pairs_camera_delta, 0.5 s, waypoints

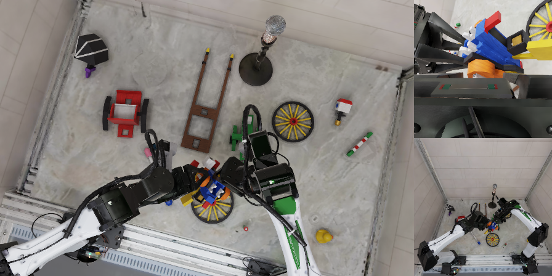R 38 108 901, -56 14 82, -74 -54 -41, 32. L -24 104 891, 73 -14 66, -58 38 72, 55. Camera 1139, 0 -13 -99

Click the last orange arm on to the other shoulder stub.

R: position x=+76 y=+31 z=-20 rotation rx=-9.0 ry=+4.8 rz=+24.7 grip=-13 | L: position x=-18 y=-10 z=-4 rotation rx=+4.0 ry=-2.6 rz=+6.5 grip=+1
